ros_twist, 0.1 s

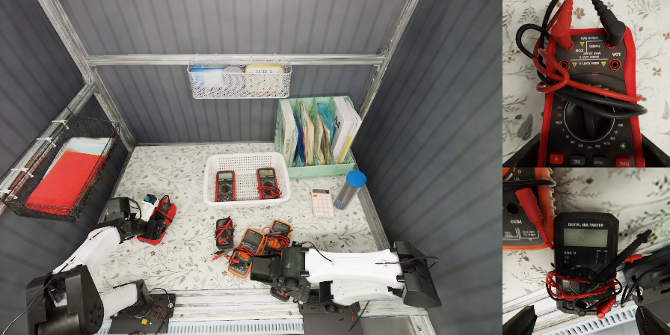R 44 -158 77, 9 -5 -100, -42 -91 1, 87. L 268 318 53, 48 -19 -86, -32 -95 3, 76. Camera -119 -49 873, 63 -1 -78, -3 -100 0

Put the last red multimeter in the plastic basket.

right_twist: {linear: {x: 0.000, y: 0.000, z: 0.000}, angular: {x: 0.00, y: 0.00, z: 0.00}}
right_gripper: {position: 0.087}
left_twist: {linear: {x: 0.059, y: -0.063, z: 0.113}, angular: {x: -0.09, y: -0.02, z: 0.08}}
left_gripper: {position: 0.036}
